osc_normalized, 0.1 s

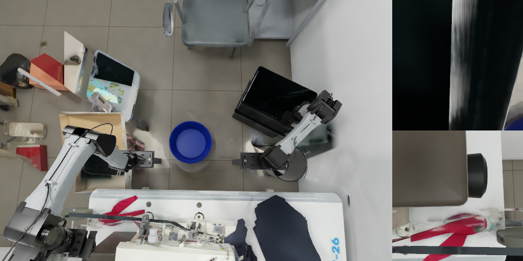R 272 -361 1032, 48 -2 -88, -2 -100 2, 92. L -252 544 404, 0 -3 -100, 91 -42 1, 17. Camera 18 -6 1705, -16 0 -99, -2 100 0

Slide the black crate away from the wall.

[0.000, 0.000, 0.000, 0.000, 0.000, 0.000, -1.00, 0.008, -0.004, -0.007, 0.002, 0.006, -0.001, 1.00]
